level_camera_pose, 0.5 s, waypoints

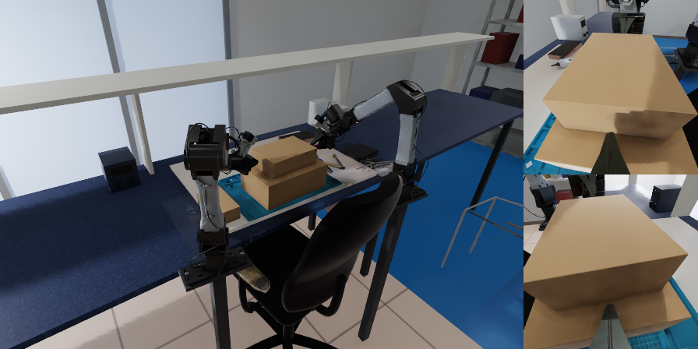R 210 597 1224, -83 36 -42, -43 4 90, 0. L -21 584 1065, 69 35 63, 68 -1 -74, 0. Camera 745, 0 51 86, 100 0 0
R553649556417536458457504590000 L495646516569535563568499426000

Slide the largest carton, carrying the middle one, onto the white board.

R553648556416535459457502590000 L494647515568536564569499427000
